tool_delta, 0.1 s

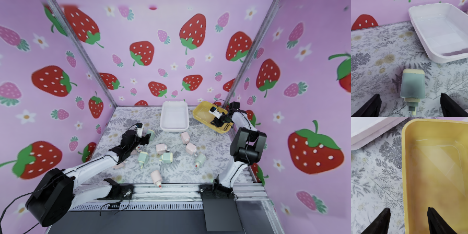R 306 663 508, -37 80 47, 69 -10 71, 50. L -228 665 391, 23 52 83, 96 1 -27, 80. Camera 801, 0 77 64, 100 0 0

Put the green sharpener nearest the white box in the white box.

R493498507506496495499 L488512507498499501499
